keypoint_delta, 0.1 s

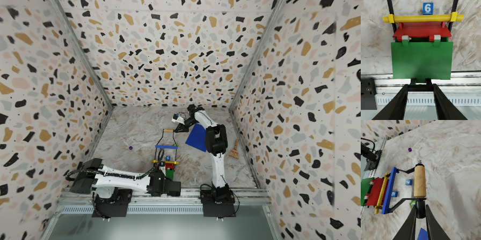R 0 753 531, -74 65 -15, 4 27 96, 18. L -79 779 185, -2 94 34, 100 4 -4, 47. Camera 872, 3 76 64, 100 -4 0

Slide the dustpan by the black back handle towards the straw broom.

R498512507502505513499495480 L514500497461497502550502497
